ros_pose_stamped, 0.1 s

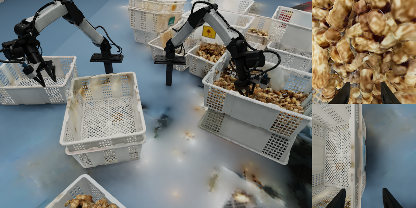R 443 -365 321, 39 40 -83, 23 -91 -34, 56. L 388 601 247, 35 36 -86, 71 -70 0, 47. Camera 1200 188 911, -73 -4 -68, -6 100 0
right_pose: {position: {x: 0.4433, y: -0.3649, z: 0.3215}, orientation: {x: -0.953, y: -0.077, z: -0.220, w: 0.194}}
right_gripper: {position: 0.0556}
left_pose: {position: {x: 0.3882, y: 0.6013, z: 0.2465}, orientation: {x: -0.891, y: -0.372, z: -0.241, w: 0.100}}
left_gripper: {position: 0.0472}

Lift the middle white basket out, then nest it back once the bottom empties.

right_pose: {position: {x: 0.4432, y: -0.3651, z: 0.3214}, orientation: {x: -0.953, y: -0.076, z: -0.219, w: 0.193}}
right_gripper: {position: 0.0553}
left_pose: {position: {x: 0.3658, y: 0.5776, z: 0.3286}, orientation: {x: -0.890, y: -0.371, z: -0.244, w: 0.101}}
left_gripper: {position: 0.0483}
